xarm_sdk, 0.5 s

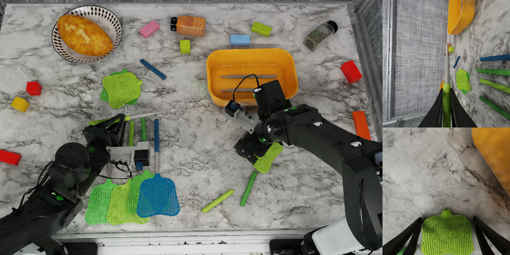R 292 -181 14, 17 20 -97, 77 -63 0, 91. L 299 144 139, 87 -41 -26, -31 -5 -95, 12. Camera 6 -4 850, 36 -2 -93, -2 -100 2
right.set_servo_cartesian([291.6, -180.8, 14.0, -180.0, -15.2, 50.6])
right.set_gripper_position(841)
left.set_servo_cartesian([299.0, 144.1, 138.8, -105.3, -9.9, -112.6])
left.set_gripper_position(111)

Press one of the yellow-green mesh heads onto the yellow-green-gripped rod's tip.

right.set_servo_cartesian([282.6, -185.9, 11.1, -179.2, -13.7, 49.9])
right.set_gripper_position(848)
left.set_servo_cartesian([299.0, 144.1, 138.9, -105.4, -9.9, -112.6])
left.set_gripper_position(0)
